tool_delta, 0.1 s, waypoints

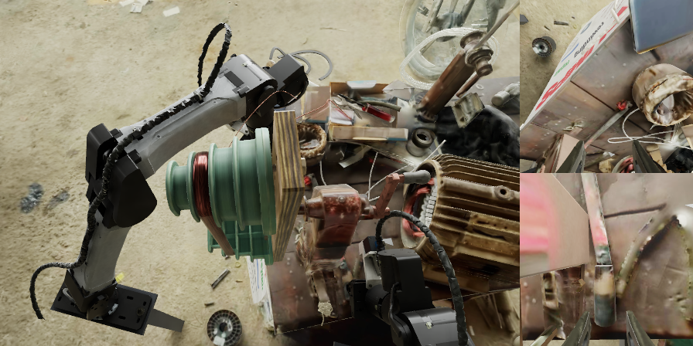R 206 740 115, -16 91 38, 99 14 7, 34. L 25 642 388, 18 98 6, 56 -15 81, 46. Camera 790, 0 89 46, 100 0 0

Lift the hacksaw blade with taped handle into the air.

R498498517501499498501 L500500499499500501499
